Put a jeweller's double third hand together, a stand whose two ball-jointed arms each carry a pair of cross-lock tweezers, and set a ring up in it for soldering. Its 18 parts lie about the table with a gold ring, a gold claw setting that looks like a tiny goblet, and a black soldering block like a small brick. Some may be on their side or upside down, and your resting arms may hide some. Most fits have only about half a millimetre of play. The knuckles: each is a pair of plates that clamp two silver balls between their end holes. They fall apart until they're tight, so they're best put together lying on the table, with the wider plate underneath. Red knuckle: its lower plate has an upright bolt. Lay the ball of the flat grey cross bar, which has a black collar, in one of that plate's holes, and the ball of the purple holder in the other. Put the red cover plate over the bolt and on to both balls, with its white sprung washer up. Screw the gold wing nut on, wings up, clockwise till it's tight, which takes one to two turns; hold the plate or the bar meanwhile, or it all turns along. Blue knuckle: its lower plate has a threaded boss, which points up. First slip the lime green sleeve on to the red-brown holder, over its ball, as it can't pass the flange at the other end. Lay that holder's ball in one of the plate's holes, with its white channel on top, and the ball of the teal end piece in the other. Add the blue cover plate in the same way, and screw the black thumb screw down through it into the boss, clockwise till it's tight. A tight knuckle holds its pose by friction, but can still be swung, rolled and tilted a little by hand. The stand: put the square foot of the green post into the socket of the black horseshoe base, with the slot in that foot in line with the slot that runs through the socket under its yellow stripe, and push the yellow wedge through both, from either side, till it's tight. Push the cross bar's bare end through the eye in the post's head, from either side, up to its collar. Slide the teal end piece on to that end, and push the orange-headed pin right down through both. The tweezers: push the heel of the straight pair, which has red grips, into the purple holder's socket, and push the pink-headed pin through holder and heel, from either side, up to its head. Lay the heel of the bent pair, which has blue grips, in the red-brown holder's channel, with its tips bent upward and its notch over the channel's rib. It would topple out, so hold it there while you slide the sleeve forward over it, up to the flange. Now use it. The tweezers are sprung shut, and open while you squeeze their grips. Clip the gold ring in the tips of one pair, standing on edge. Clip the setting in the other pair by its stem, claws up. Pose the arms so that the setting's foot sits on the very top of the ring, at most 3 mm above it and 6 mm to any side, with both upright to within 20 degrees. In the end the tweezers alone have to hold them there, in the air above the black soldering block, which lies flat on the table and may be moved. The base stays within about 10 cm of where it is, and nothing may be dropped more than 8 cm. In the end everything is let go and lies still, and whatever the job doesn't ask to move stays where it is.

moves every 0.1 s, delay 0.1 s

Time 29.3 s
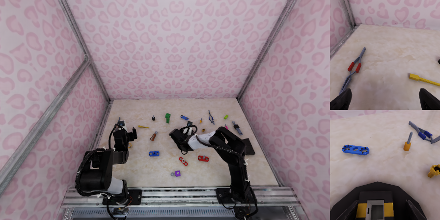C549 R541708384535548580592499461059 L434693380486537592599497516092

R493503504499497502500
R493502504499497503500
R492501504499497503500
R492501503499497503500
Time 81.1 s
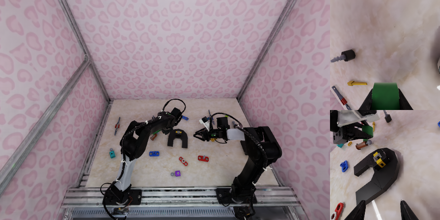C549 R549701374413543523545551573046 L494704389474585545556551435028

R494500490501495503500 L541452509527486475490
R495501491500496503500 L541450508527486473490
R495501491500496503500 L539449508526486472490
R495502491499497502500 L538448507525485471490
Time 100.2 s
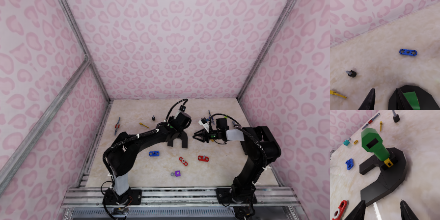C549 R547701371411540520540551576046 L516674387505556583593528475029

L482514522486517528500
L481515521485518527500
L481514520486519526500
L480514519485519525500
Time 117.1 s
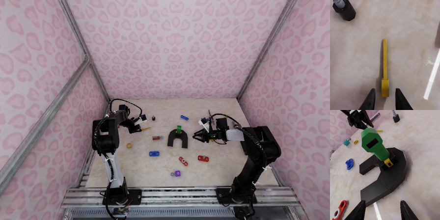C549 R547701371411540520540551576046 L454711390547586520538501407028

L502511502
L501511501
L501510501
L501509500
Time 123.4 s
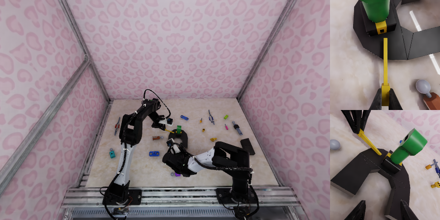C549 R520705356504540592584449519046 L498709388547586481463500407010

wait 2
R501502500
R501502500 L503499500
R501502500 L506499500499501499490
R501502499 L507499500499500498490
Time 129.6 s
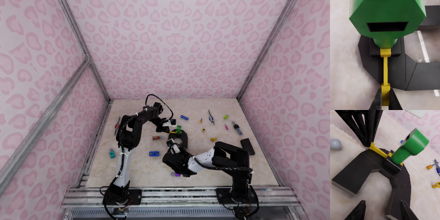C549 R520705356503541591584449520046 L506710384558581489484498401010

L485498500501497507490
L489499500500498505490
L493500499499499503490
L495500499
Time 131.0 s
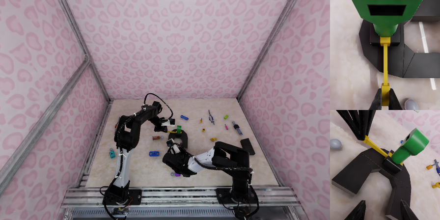C549 R520705356503541591584449520046 L502708384551586492487498401010

L519503498
L521503498
L522503499501502498490
L522503500501504498490
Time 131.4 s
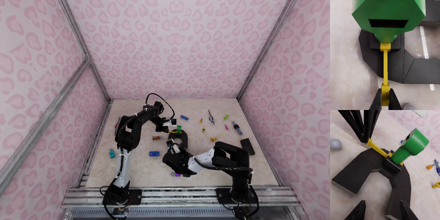C549 R520705356503541591584449520046 L504708383550586492489497401010

L523502501501504497490
L525503500501504496490
L528504498500502495490
L530504497500499494490
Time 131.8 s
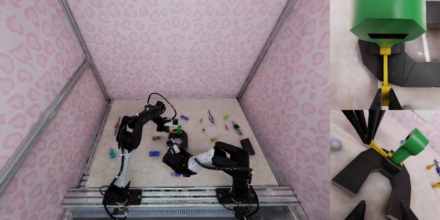C549 R520705356503541591584449520046 L505708383548588493488498401010

L532504497500499494490
L532504497500500494490
L530504496500501494490
L532503496500502493490
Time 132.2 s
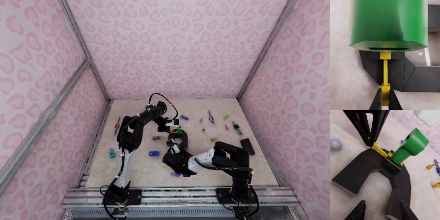C549 R520705356503541591584449520046 L507708383547588493489498401010

L535501495500503492490
L535501495500503491490
L537500494499504490490
L540499493499505489490
L540498493499505489490
L540499493499505489490
L540499493499505489490
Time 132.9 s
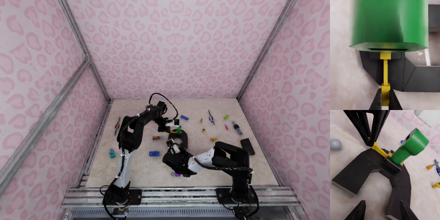C549 R520705356503541591584449520046 L507708383547588493489498401010

L540499493499505489490
L540499493499505488490
L540499493499505488490
L540499493499505488490
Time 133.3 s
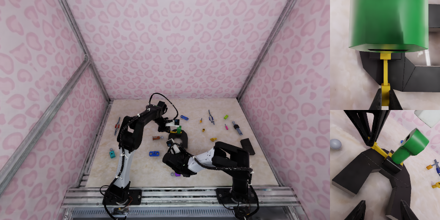C549 R520705356503541591584449520046 L507708383546588493489498401010

L540499493499505488490
L540499493499505488490
L538499494499505488490
L530497496499504489490
L519497497498503491490
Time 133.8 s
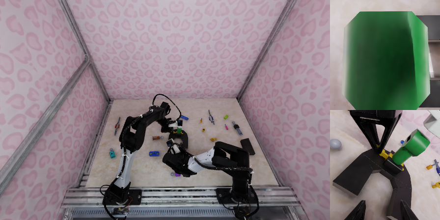C549 R520705356503541591584449520046 L512709382548587493487499401011

L517496496498503491490
L516496496498503491490
L515496496499503492490
L515496496499503493490
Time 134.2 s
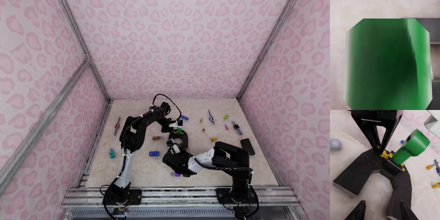C549 R520705356503541591584449520046 L513709382549587492487498401011

L514496496499503493490
L514496496499503493490
L514496497499502493490
L512496497499502494490
L509496497499502495490
L506496497500501497490
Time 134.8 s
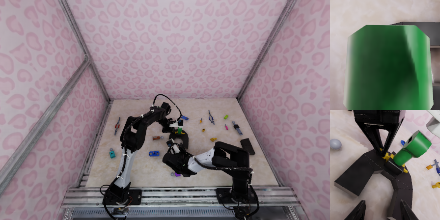C549 R520705356503541591584449520046 L515709382552585491486498401011

L505495498
L503496498
L501495499
L498496500
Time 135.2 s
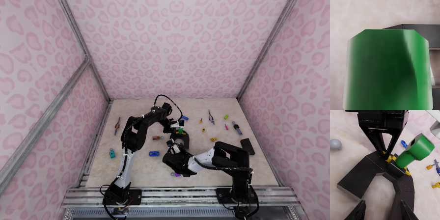C549 R520705356503541591584449520046 L517709381554584491485499401011

L496496501
L496496501
L496496501
L496496501
L496496501
L496496501
L496496500
L499498501500502502490
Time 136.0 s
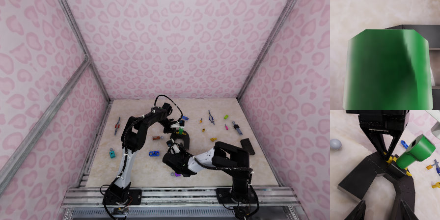C549 R520705356503541591584449520046 L518709381554583490485498401011

L501500502501504504490
L501500503502504504490
L501500503502503504490
L501500502503500504490
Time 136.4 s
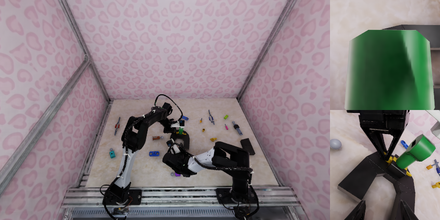C549 R520705356503541591584449520046 L518709381554584489484497401011

L500500500502497504490
L500500500502497504490
L500500499502497504490
L500500499502498504490
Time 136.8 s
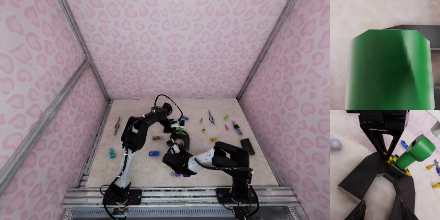C549 R520705356503541591584449520046 L518709381554583489485497401011

L500501499502498504490
L500500499502498504490
L500500499502498504490
L499500502502501504490
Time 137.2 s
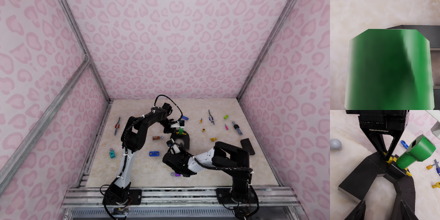C549 R520705356503541591584449520046 L518709381554583490486497401011

L498501505502505504490
L498500506502505504490
L498500507502505503490
L500500505503504501490
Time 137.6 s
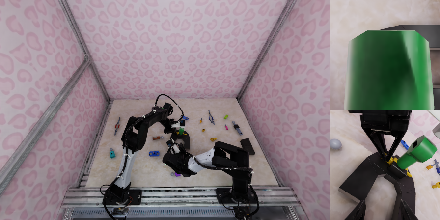C549 R520705356503541591584449520046 L518709381552585490486497401011

L503499503503504499490
L504499502503504499490
L506498501502504498490
L508497499502503497490
L508497499502503497490
L508497498502503497490
L508497498502504497490
L508497499502504497490
L508497498502504497490
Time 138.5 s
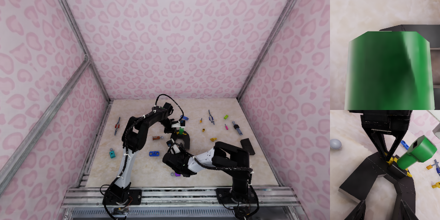C549 R520705356503541591584449520046 L518709380552585490486497401011

L508497498502504497490
L508497499502504497490
L507497499501503497490
L504497500501502498490
L501497503
L497497506
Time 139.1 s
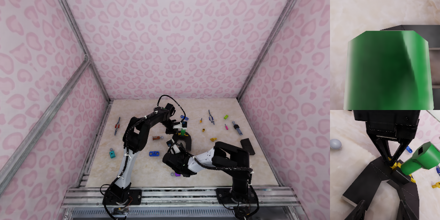C549 R520705356503541591584449520046 L521709378552585488483497402011

L495497507
L496497507
L496497507
L498499503
L500500500500500500490
hold
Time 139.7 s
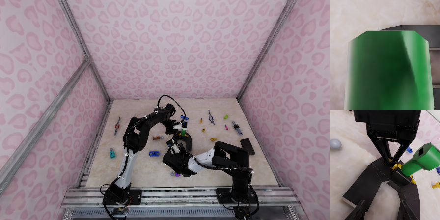C549 R520705356503541591584449520046 L521709378552584488482497402011

hold
L500500500500500501514
L500500500500500501512
L500500500500500501510
L493509504502498506500
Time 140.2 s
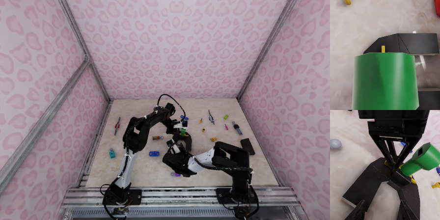C549 R520705356503541591584449520046 L524705377558580485480496402022

L487519505503497510500
L485521506502497512500
L478513507502496511500
L472505509502496511500
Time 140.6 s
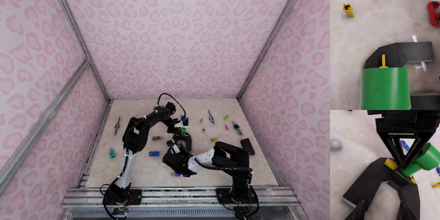C549 R520705356503541591584449520046 L525704377560578485479497402022

L468496509501497511500
L466488510502497510500
L470488511503497509500
L476494509503497509500
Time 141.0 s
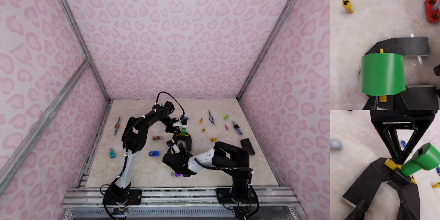C549 R520705356503541591584449520046 L522701377559579484479495402022

L481501506503498509500
L484506506502498509500
L484507506503498509500
L485507507503497509500
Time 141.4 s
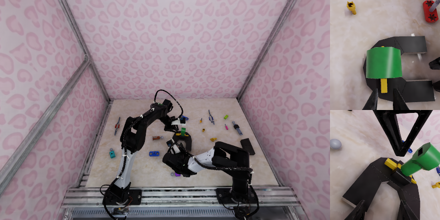C549 R520705356503541591584449520046 L520699378559579484479496402022

L486506507503497508500
L488505507502498506500
L491503505502498505500
L495501503502499503500
